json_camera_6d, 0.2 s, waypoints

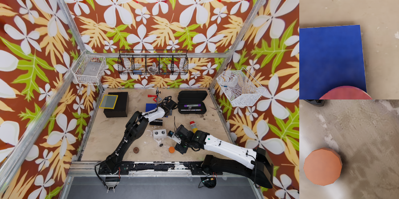R 198 315 798, -22 47 86, 55 -66 51, 62. L 142 97 1030, 11 2 99, 99 8 -11, 56. Camera 896, -1 -63 -78
{"right": {"position": [0.198, 0.315, 0.798], "rotation": [-0.805, -0.583, 0.108, 0.550, -0.664, 0.507], "gripper": 0.062}, "left": {"position": [0.142, 0.097, 1.030], "rotation": [0.081, -0.997, 0.013, 0.991, 0.079, -0.107], "gripper": 0.056}}

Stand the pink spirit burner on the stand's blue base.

{"right": {"position": [0.175, 0.333, 0.786], "rotation": [-0.843, -0.528, 0.103, 0.492, -0.679, 0.545], "gripper": 0.062}, "left": {"position": [0.129, 0.097, 1.032], "rotation": [0.085, -0.996, 0.020, 0.993, 0.083, -0.081], "gripper": 0.045}}
